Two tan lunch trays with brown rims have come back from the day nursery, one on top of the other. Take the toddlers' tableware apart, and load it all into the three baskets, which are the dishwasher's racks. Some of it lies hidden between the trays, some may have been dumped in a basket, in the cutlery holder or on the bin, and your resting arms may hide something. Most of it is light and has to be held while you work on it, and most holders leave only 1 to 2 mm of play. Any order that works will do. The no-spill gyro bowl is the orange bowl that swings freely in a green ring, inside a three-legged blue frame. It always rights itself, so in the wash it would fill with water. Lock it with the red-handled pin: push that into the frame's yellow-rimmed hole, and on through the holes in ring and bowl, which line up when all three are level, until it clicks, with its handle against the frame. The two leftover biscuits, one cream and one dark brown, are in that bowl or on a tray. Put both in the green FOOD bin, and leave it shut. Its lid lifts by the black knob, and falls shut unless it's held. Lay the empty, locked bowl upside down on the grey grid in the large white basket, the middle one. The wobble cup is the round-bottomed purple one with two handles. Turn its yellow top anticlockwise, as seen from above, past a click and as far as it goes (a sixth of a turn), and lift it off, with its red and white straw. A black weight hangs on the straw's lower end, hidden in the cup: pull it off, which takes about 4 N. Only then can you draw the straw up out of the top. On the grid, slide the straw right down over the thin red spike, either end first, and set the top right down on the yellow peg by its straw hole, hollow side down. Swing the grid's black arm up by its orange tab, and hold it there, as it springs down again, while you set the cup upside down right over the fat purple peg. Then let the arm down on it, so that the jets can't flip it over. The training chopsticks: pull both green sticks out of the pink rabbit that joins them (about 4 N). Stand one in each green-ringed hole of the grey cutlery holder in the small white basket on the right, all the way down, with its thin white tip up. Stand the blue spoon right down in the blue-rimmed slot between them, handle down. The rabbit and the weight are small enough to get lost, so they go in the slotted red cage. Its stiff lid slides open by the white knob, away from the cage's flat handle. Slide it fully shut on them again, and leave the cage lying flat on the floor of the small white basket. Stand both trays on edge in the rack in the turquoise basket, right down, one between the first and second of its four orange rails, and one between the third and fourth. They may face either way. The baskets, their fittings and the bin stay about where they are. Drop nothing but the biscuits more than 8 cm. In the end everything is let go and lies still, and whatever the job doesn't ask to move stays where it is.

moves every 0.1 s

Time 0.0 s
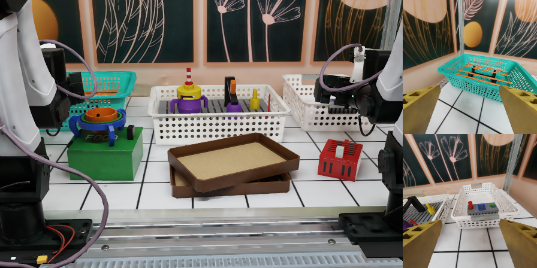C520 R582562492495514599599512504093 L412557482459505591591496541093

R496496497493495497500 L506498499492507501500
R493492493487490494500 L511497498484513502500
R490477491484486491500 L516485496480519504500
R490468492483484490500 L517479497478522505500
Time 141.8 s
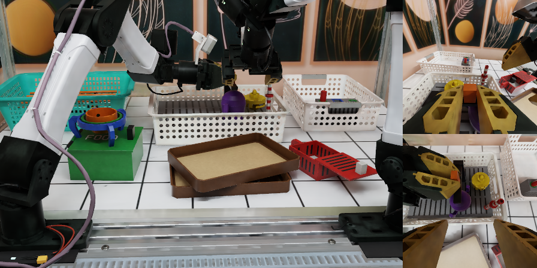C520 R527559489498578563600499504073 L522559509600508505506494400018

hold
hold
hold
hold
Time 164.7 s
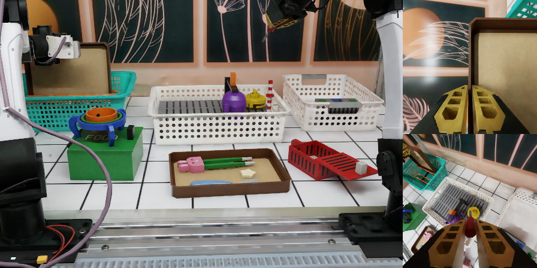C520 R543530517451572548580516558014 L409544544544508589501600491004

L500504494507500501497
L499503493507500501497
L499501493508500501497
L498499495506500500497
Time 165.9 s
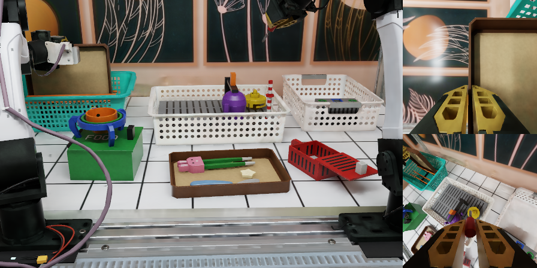C520 R543530517451572548580516558014 L409545541545501590501600499004

L499502501
L499503501
L499502501
L499502501
L499503501
L500503501
L500503501
L499503501
L500503501
L500503501
L500503501
L500503501
L500503501
L500503500
L500503501
L500503501
L500508500500500500497
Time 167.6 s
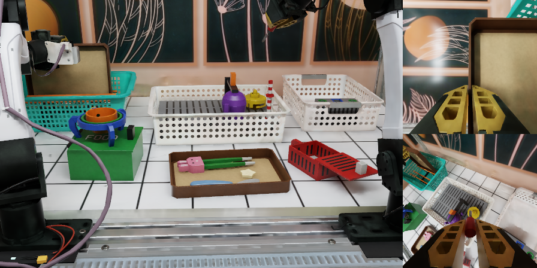C520 R543530517451572548580516558014 L409544541545500589500600500004

L500512500501500500497
L500517499
L500520498
L501522497
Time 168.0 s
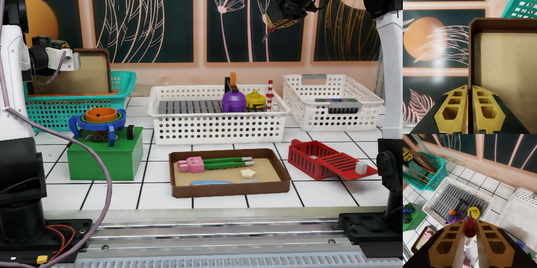C520 R543530517451572548580516558014 L409548542545499589499600502004

L501521497
L501515498
L500509498
L500505498499500499514
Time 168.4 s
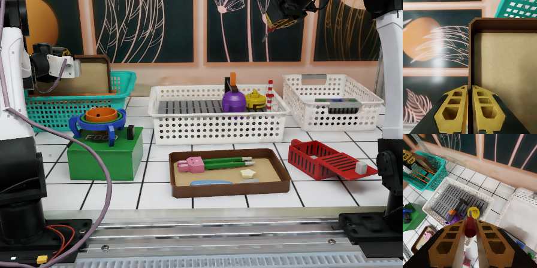C520 R543530517451572548580516558014 L409552541545498589499600502004

L500504498499500499511
L501505498498500499508
L500507498497500498500
L500506498497500498500
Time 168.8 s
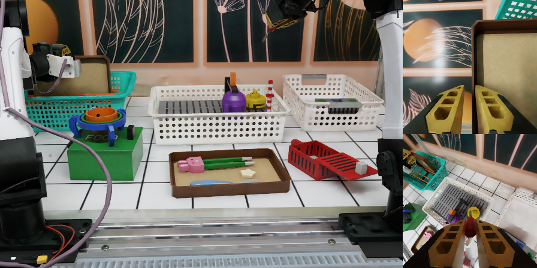C520 R543530517451572548580516558014 L409551541545497589499600504014

L500506499497500498500
L498505494
L496504490
L494501486
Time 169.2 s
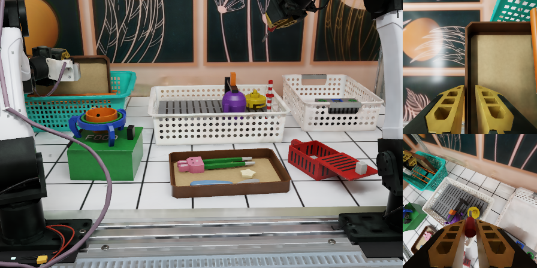C520 R543530517451572548580516558014 L409554540545499589499600502014

L493495485
L492491485
L492487485497499498500
L495482488497499498500
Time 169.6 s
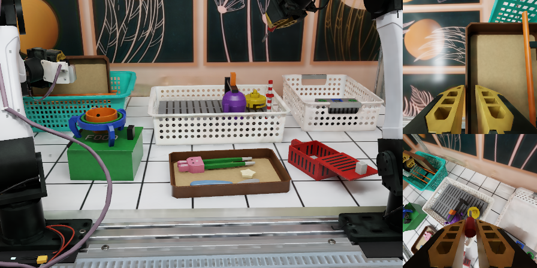C520 R543530517451572548580516558014 L407554536544498590499600502014

L499477490
L505464488495500495500
L509454484493499492500
L515461480482494478500
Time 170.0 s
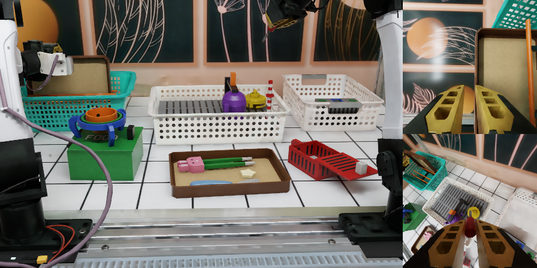C520 R543530517451572548580516558014 L407549533543500590501600499014

L519473479473489466500
L523494478464483457500
L527509478460480453500
L527518474459475453504
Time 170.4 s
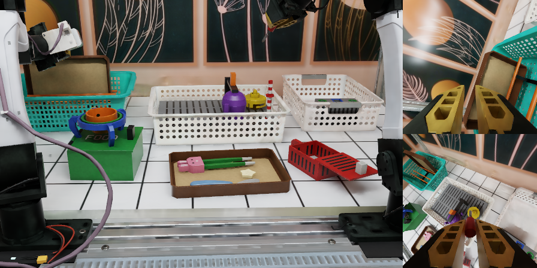C520 R543530517451572548580516558014 L414543525533513593539589474015

L524520469459470454500
L522519462461465457506
L522518457462461460500
L523517448464455463505
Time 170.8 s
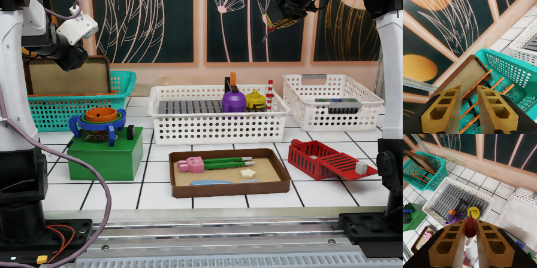C520 R543530517451572548580516558014 L423546517519534592573558464021

L522518440465451466500
L523520427469447469506
L522521417472444473500
L521520409478444478506
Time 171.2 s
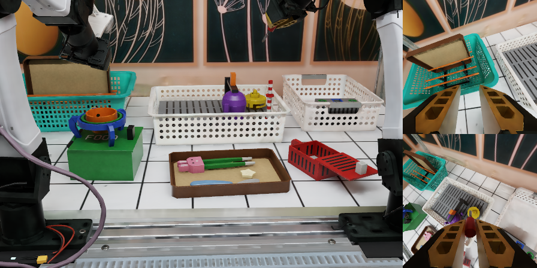C520 R543530517451572548580516558014 L436550500498558582596523486027

L518518405483445484500
L513515402490451490505
L509512402495456494500
L506510403499464497500
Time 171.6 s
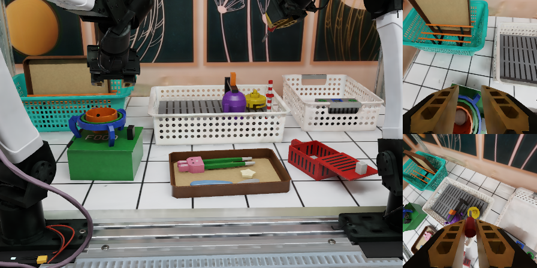C520 R543530517451572548580516558014 L453556471479572566597506525033

L504509405502469498500
L500513411504476499500
L496515417505481500500
L487512437505484502500
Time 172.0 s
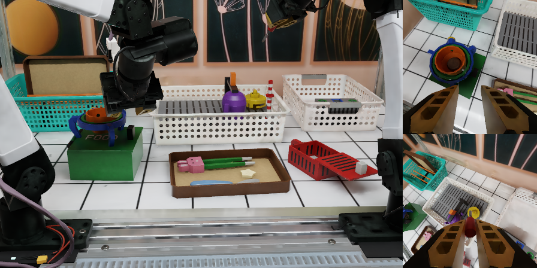C520 R543530517451572548580516558014 L463562447475574562593500537033

L482507455506487503500
L478501477505489505500
L477497489504492508500
L479493495504495509500
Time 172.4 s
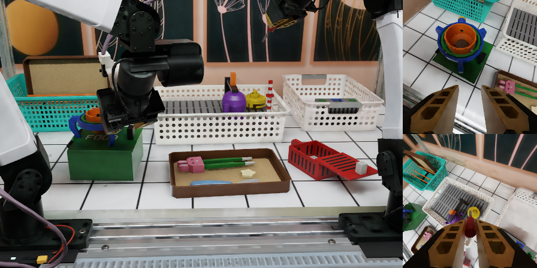C520 R543530517451572548580516558014 L464566436473574561589494546033

L480492496503498510500
L480491497503499510500
L481491497502500511500
L482492497501501510500
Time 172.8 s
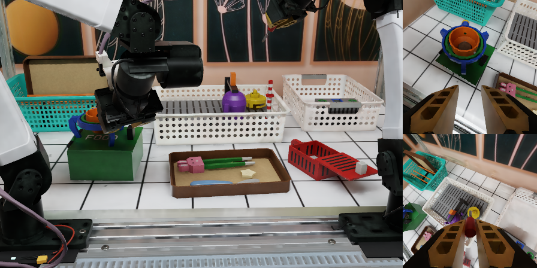C520 R543530517451572548580516558014 L462566436471572562588494548033

L485494497500501509500
L488496497500501507500
L491497497499501505500
L494498498
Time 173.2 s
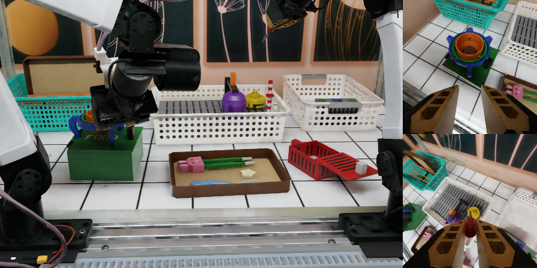C520 R543530517451572548580516558014 L459564436466570563588500547033

L497499499
hold
hold
hold
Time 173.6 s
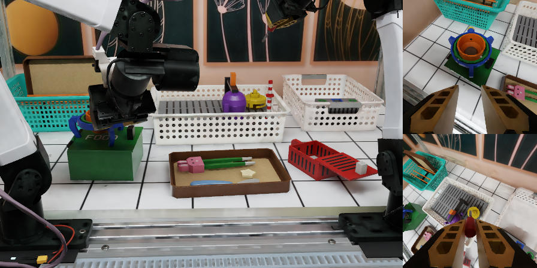C520 R543530517451572548580516558014 L459564436466570563588501547033

hold
hold
hold
L500504503
L499506506500500499500
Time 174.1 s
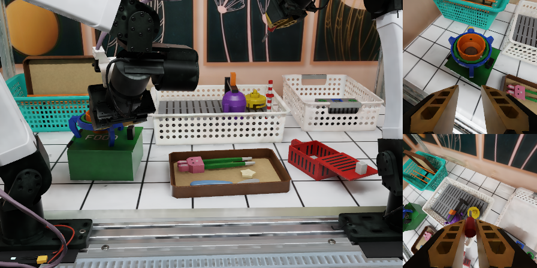C520 R543530517451572548580516558014 L458564436466570563589502546033

L499508509
L502509512502499497500
L504509513503500496500
L505509514503500495500
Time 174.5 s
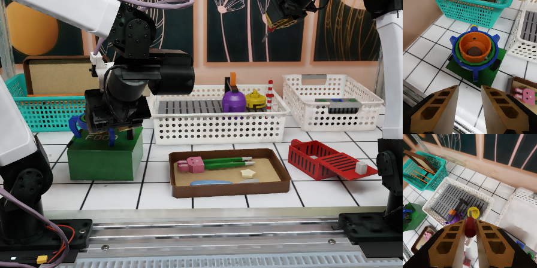C520 R543530517451572548580516558014 L456567437464570561588505547033

L505508515503500495500
L506507515503500495500
L506507514503500495500
L506506514504501495500
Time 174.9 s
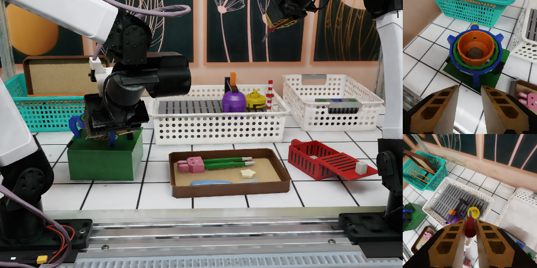C520 R543530517451572548580516558014 L454570440464570561588505547033

L506505512504500495500
L506504512504500495500
L505504512503500496500
L504505512503500496500
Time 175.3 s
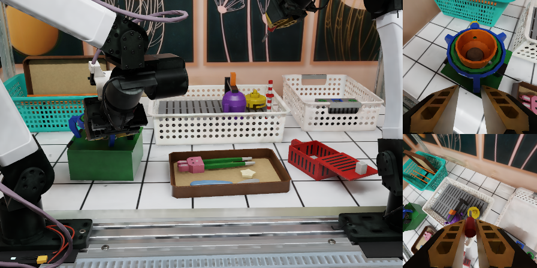C520 R543530517451572548580516558014 L454572441464570561588504547033

L505503511503500496500
L507501509504500495500
L508499508504500495500
L508499507504499495500
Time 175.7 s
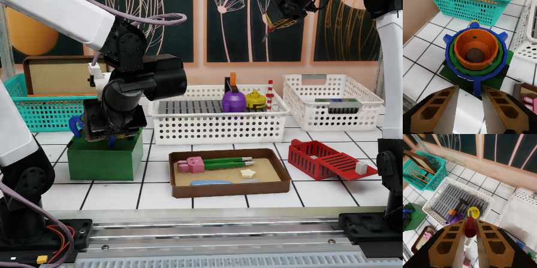C520 R543530517451572548580516558014 L453573442464570561588505547033

L507499507504499496500
L507499507504499496500
L506499506503499496500
L504499504502499497500
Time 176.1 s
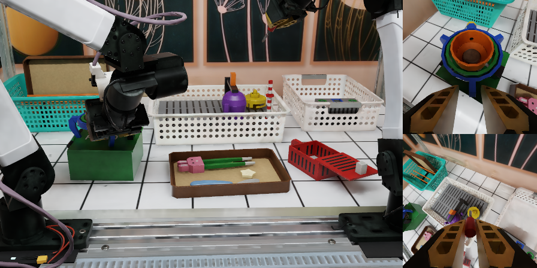C520 R543530517451572548580516558014 L455573443466570563588501547033

L502500503
hold
hold
hold
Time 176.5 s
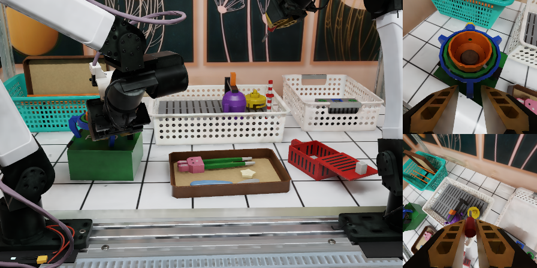C520 R543530517451572548580516558014 L455573444467570563588499547033

hold
R501500500 L500500499500500501467
R502500501 L500500500500500501467
R502500501 L500500499500500501487
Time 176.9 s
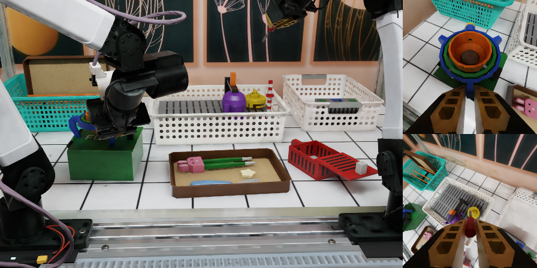C520 R543530517451572548580516558014 L455572444467570563588499547009

R502500501 L500501499499501501492
L500501499499500501492
L500501499499500501492
L499489499
L498477498499500502492
L499465498499500501492
L500458499
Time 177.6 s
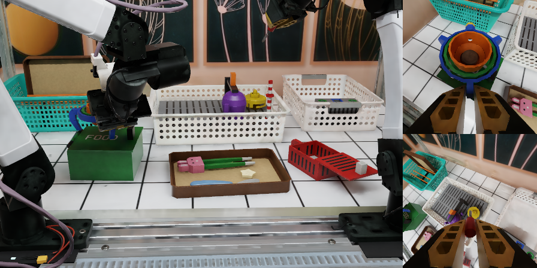C520 R543530517451572548580516558014 L456567444466570563588500547009

L507456504494512499492
L514455507487524499492
R494498489501499512490 L523456514485539498492
R488496478501498523490 L532459518485550498492
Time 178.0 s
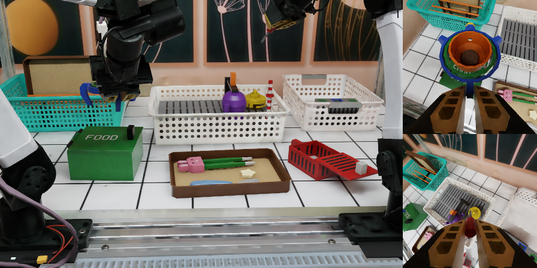C520 R542533516448572546579521558014 L459554448478576561595503530009

R485494463503496533490 L537466516488558498492
R485476459510495538490 L544467517492563496492
R483463455518491541490 L547467515497566494492
R482460454522487541490 L549464514502567492492
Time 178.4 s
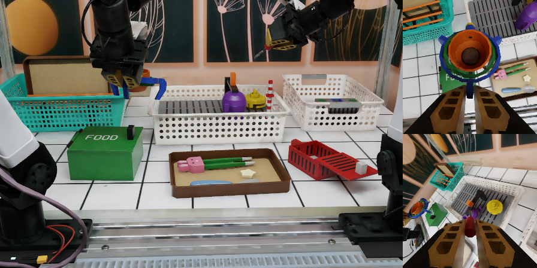C520 R539539502429557542569544558014 L463550452501585552599506487009

R483464450525484537490 L549465512504568491492
R486468448527482533490 L548466511505568490492
R489469443530482528490 L546469509506568489492
R492469439532482524490 L543472504506568489492
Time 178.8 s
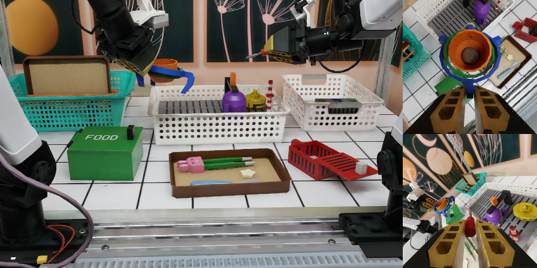C520 R535539486411524538545554571014 L470545457529587540577503436009

R495469435534483519490 L538475498505568486492
R497470432535485516490 L535476494504567484492
R500475430534489514490 L531477492504564479492
R502480429532492513490 L529476490504561475492
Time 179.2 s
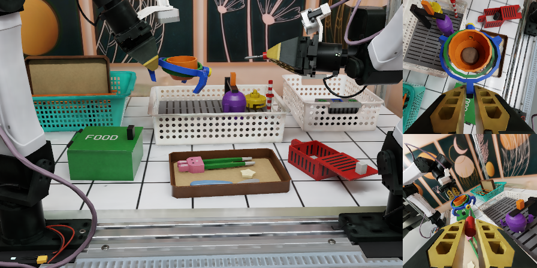C520 R534538466404498526523540589014 L477543461551585511524498403009

R496481441527495511490 L525477489503550474492
R489479452523497510490 L522477490502539474492
R482479469518499508490 L519477487501526478492
R480484484511501506490 L517477487500516481492
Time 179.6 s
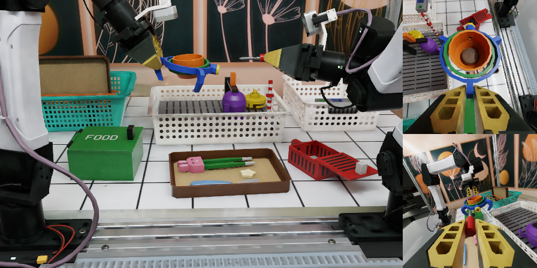C520 R530535453402488517513526596014 L479543462560580493491499400009

R489489496506504505490 L515478487499509484492
R497492501504506504490 L514479490499506485492
R502494504503507503490 L513479492498504486492
R502494503503506503490 L513480493498503486492
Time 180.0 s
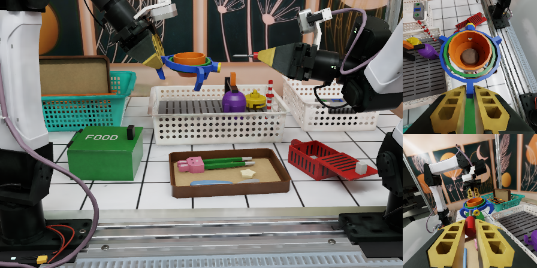C520 R526534451402486515512523597014 L480542461563577490484500401009

R502494502503506502490 L512481494498502488492
R502495501502505502490 L510485495498502489492
R502496500502504502490 L509488495498501491492
L507491496498501493492
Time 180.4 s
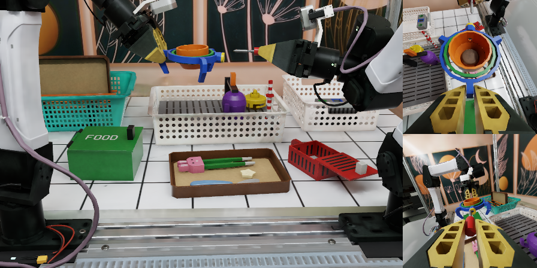C520 R527532452403484519515520597014 L482539460568572488483500402009

R501503500 L505494497499500496492
R500502498 L503496498
R500501498 L501498499
hold
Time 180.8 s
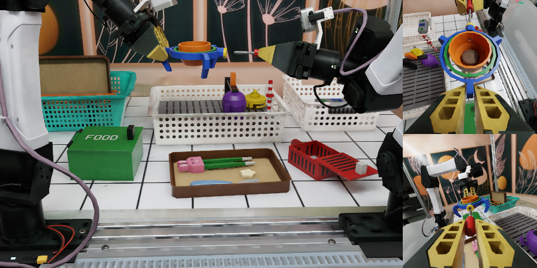C520 R527533452403484520516521596014 L483538459570570487482500402009

hold
hold
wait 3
R497499500500499500490
R494500501499498500490
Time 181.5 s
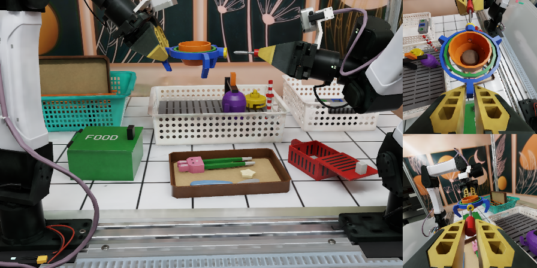C520 R527533452403484520516521596014 L483538459570570487482500402009

R492500502499497500490
R492500505498497499490
R493500507
R494497507
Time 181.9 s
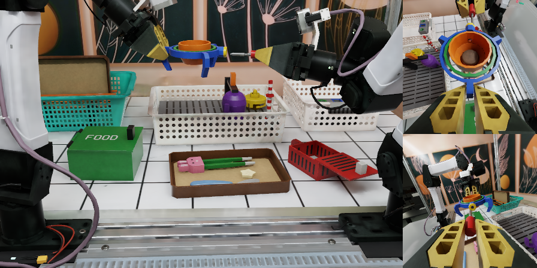C520 R525533451403484517514521597014 L483537459570570487483500402009

R493498508499498500490
R491499510498497499490
R489499510498497499490 L500502501
R489496509499496500490
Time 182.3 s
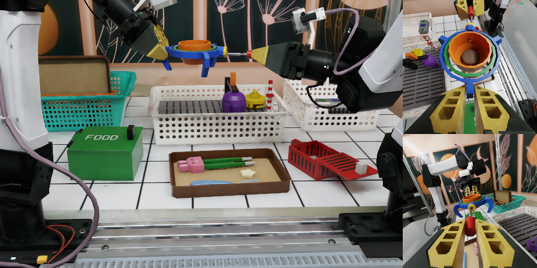C520 R523534452402484516512522597014 L483537459570570488483500402009

R488497507500499500490
R487497506501502500490
R500500500500500500490 L502500500
R500500500500500500490 L504500499
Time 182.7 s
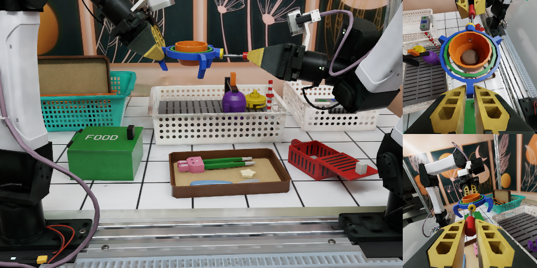C520 R522535453403485517513523596014 L481537460569572490484501401009

L506500499499502497492
L505500499499502498492
L505500499499502498492
L505500499499502498492
R504499499 L505500499499501498492
R507499498 L505500499499501498492
R509499498 L504500499
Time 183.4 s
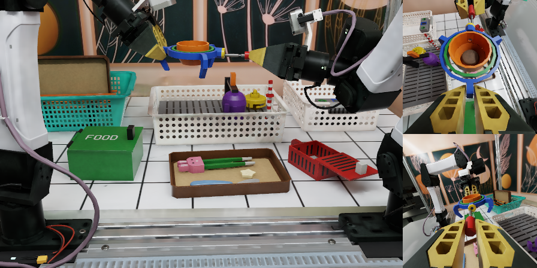C520 R523534452402484516512521597014 L482537459569571489483501401009

R507500499 L502501500
R506499500499502500490 L499502501
R505498500500504501490 L497503502
R502499500500504500490 L496504503
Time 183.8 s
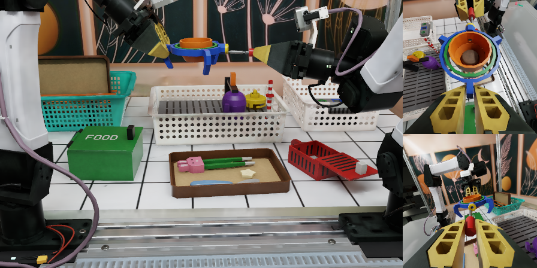C520 R524532451403483515512519597014 L484536459572569488482501402009

R499502503498503500490 L496505503
R498504506497503500490 L495505503
R498506507496503499490 L495504502
R498506507496502499490 L496503502
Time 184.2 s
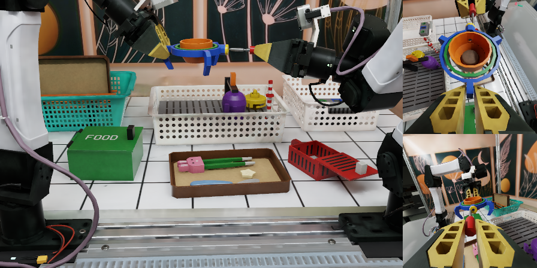C520 R525531451403482516513517598014 L484537459571569487482500402009

R498506506496502499490 L496503501
R499506506496502499490 L497503501
R499506506496502499490 L497502501
R499505505496502499490 L498501501
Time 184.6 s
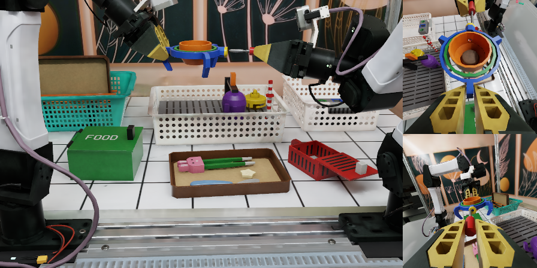C520 R524532451403483518514519597014 L483537459570570487482500402009

R499504504
R499502503
hold
hold
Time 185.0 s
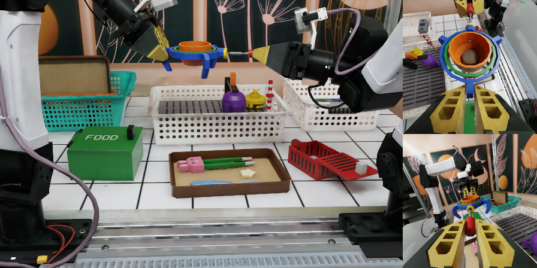C520 R524533452403484519516522596014 L483538459570571488482500402009

hold
R500498499
R500498499
R500498499
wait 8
R499498500
R498498500501499500490
R497499501
R497499502500499500490
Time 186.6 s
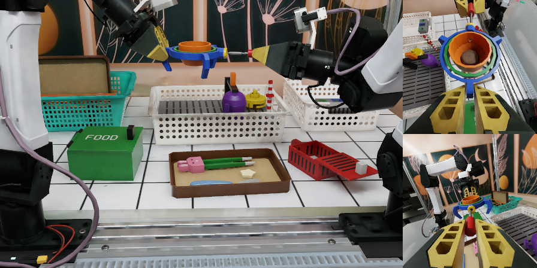C520 R524533452403484519515521597014 L483538459570571488483500402009

R496499503
R496499504500499500490
R496500504
R496501505499499500490
